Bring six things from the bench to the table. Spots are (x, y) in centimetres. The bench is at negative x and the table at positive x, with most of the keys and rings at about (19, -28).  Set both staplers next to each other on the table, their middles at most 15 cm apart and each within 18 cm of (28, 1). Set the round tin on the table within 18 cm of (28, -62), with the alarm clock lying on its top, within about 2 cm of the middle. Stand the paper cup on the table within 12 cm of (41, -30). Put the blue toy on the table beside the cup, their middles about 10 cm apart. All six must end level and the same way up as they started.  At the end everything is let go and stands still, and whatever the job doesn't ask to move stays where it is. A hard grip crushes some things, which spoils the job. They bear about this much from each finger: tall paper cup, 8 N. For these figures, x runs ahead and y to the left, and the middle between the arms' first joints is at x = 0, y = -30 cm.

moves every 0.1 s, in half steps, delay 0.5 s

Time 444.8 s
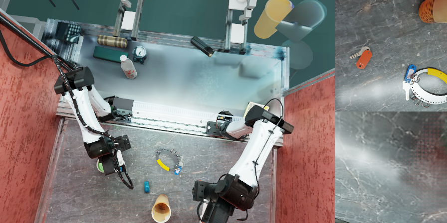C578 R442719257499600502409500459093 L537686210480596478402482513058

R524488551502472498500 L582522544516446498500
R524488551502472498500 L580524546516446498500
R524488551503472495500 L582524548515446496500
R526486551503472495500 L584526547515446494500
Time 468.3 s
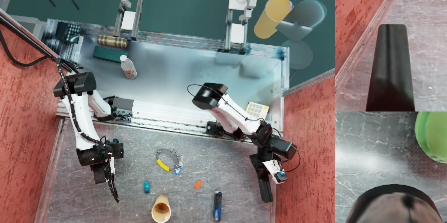C578 R434715248499600504400499495076 L606707217514557419402500483042

R465498445490518500490 L450506427477530497490
R465500447492516499490 L451508431478528499490
R468504448492516499490 L453508434478526499490
R470506452492514499490 L456510438478524501490
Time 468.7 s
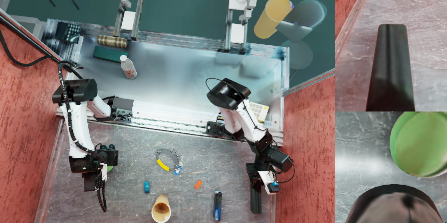C578 R429716241500600504400500506076 L599713206498554416400498501042

R475512455492512499490 L457512446478522501490
R477516459490512502490 L458512450478520501490
R483524466490508502490 L463510457478518499490
R487528472490506502490 L468506467480514501490
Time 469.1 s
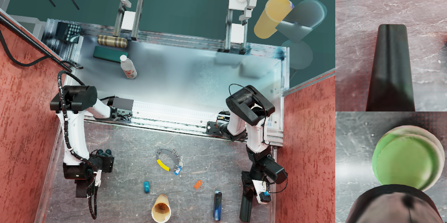C578 R424717236500600504401500515076 L592719195485552416401497516042

R491528481494504501490 L478494475480510501490
R492528487 L484496486484508501490
R492522489 L485500494488506502490
R492518489 L486504498490506502490
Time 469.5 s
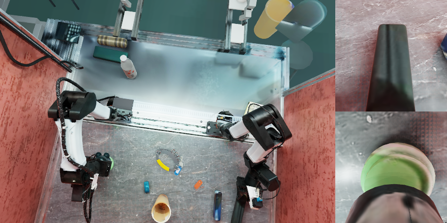C578 R421720232500600503402500520076 L587727188477550416403497525042

R493514491 L484504502494506503490
R493514491 L483508507497506505490
R493514491 L481512509499506504490
R493516493 L481514511499506504490
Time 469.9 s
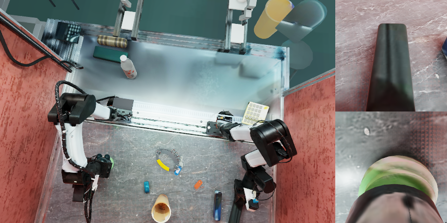C578 R421724231500600502402500521076 L587730184476545414404500527042

R495516493 L482518513501504506490
R493516495 L482520515503504506490
R493514495 L482518517505504505490
R493514495 L483516519507504507490
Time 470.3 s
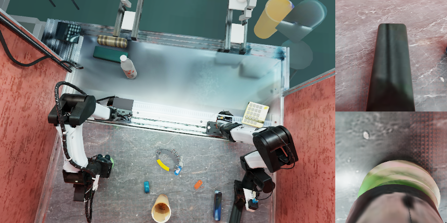C578 R421725231500600502402500521076 L587730183476542413404501528042

R493514495 L481516521507504507490
R493514495 L481516521507504507490
R493514495 L481516521507504507490
R493514497 L481516521507504507490
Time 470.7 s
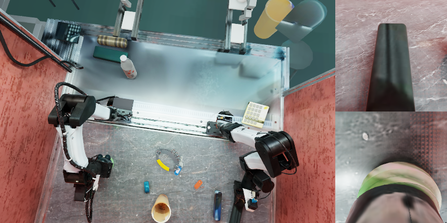C578 R421726231500600502402500521076 L587731182475540412404503528042

R495514497 L482516517507504507490
R495514497 L486514514507502505490
R495514497 L489512510507502505490
R495514497 L491512509507502503490
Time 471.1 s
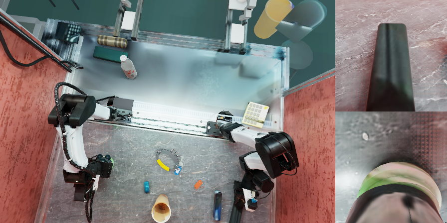C578 R421726231501600502402500521076 L587731182475540412404503528042

R495514497 L493512509507502503490
R495514497 L495512507507500503490
R495514497 L495512507507500503490
R495514497 L497512507506500501490
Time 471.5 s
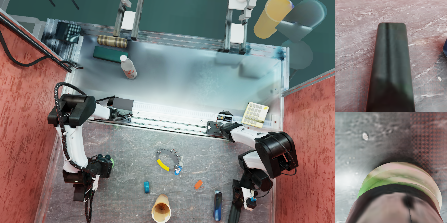C578 R421726231501600502402500521076 L585732184474540412404501529042

R495514497 L497512507506500501490
R495514497 L499512506506500501490
R495514497 L499512506506500501490
R495514497 L499510506506500501490
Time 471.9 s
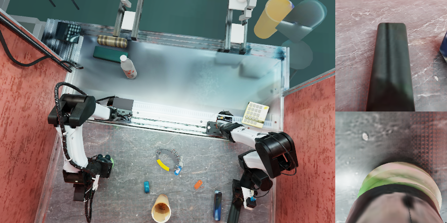C578 R421726231501600502402500521076 L585732184473540412404501529042

R495514497 L499510506506500501490
R495514497 L499510506
R495514497 L499510504
R495514497 L501510504
R495514497 L501508504
R495514497 L501508504
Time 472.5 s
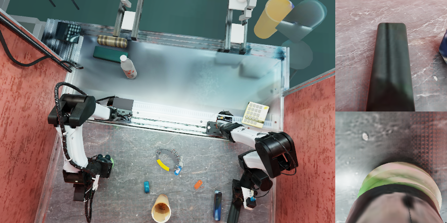C578 R421726231501600502402500521076 L585732184473540413404500530042

R495514497 L501508504
R495514497 L501508504
R495514497 L501508504
R495514497 L501508504
R495514497 L501508504
R495514497 L501508504
R495514497 L501508504
R495514497498500500518 L501508504502500500523
R495514497498500500518 L501508504502500500523
R495514497498500500516 L500506502502498500521
R497502494 L509474482487498496500
R497496494 L511476482487498496500
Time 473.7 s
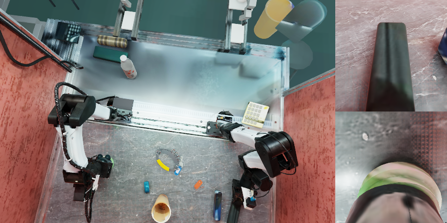C578 R421726231501600502402500521076 L585732184473540413405500530042

R500496498 L509476482487498496500
R500482500 L516468498487498496500
R500470500 L520462513489498496500
R500446500 L515436516489498498500
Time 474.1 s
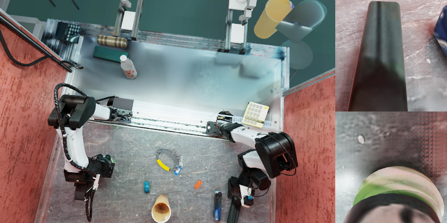C578 R420728230501600501402501522093 L583736187471546416405496531063

R500426498 L510412511487500496500
R501410504 L502406512487504496500
R502402514 L498424525494504499500
R504414526 L497454531
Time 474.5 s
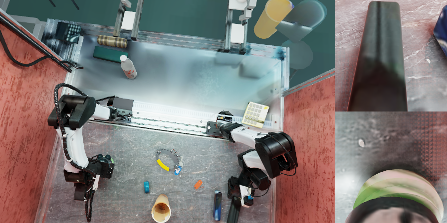C578 R420728230501600501402501522093 L584736188472546416405496529063

R503432534 L496472529
R504450536 L496486525
R503458532 L497488521
R503464522 L498484512496504499500
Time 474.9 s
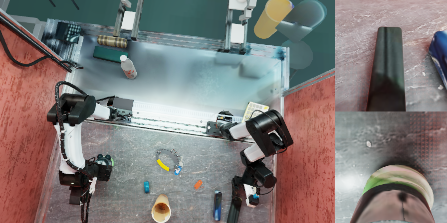C578 R420716228501600499403501522093 L585721191474542413404499528063

R503468518 L499482504493504497500
R503470518 L500480500491504495500
R503470520 L502480498489504496500
R501470522 L503476495487504494500
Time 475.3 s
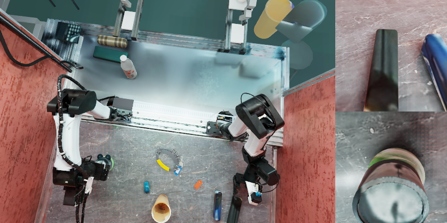C578 R420711232501600501403501523093 L585720194473544414404496528063

R501472522 L503476493487504494500
R501476518 L503478493489504494500
R502482514 L501482494491502495500
R502486510 L503486495493500497500
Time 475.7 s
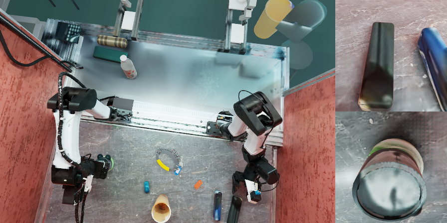C578 R421709234501600501403501523093 L584721196473546416404495528063

R501486508 L503490495
R501486508 L502494498
R501486508
R501486506
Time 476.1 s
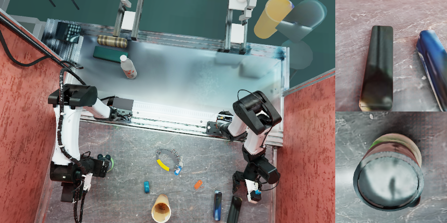C578 R421707235501600501403501523093 L584719195472544414405498530063

R501490504
R500492500
R500496498
R499498496
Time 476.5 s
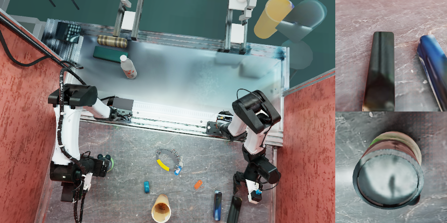C578 R421707236501600501403501522093 L584718195472542414405499530063

hold
hold
hold
hold
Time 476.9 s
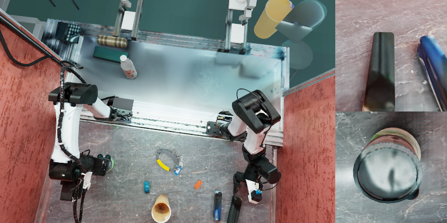C578 R421705236501600501402501522093 L584718195472542414405499530063

hold
hold
hold
hold
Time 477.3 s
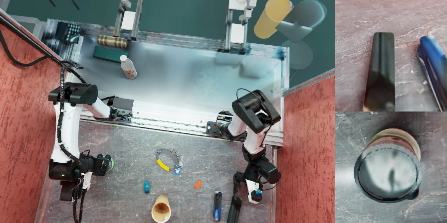C578 R421705236501600500402501522093 L584718195472542414405499530063

hold
hold
hold
hold
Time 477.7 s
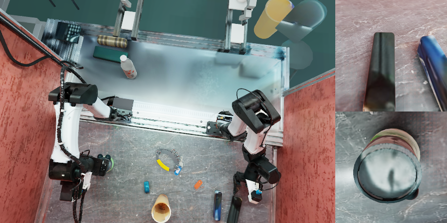C578 R421705236501600500402501522093 L585718195473542413404499530063

done
